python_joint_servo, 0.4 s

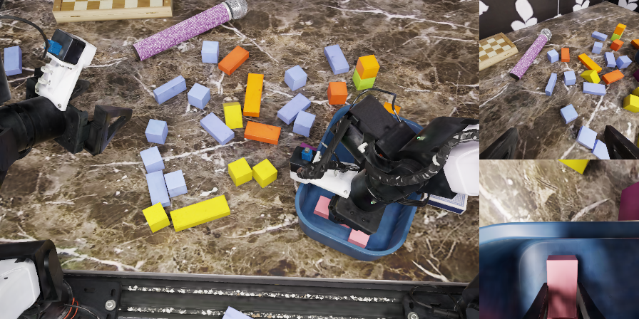R joints 46 75 34 -33 -6 -21, 158 -119 26, 11 27 -96, 92 -40 0, 27. L joints 8 45 27 -20 36 25, 259 241 152, 71 -50 -51, -57 -82 0, 84. Camera -147 20 702, 50 3 -87, 5 -100 0
right.servo_j([0.799, 1.310, 0.588, -0.570, -0.100, -0.367])
right.gripper.move(0.027)
left.servo_j([0.148, 0.785, 0.464, -0.349, 0.626, 0.445])
left.gripper.move(0.084)

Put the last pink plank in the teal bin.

right.servo_j([0.795, 1.328, 0.595, -0.556, -0.099, -0.364])
right.gripper.move(0.039)
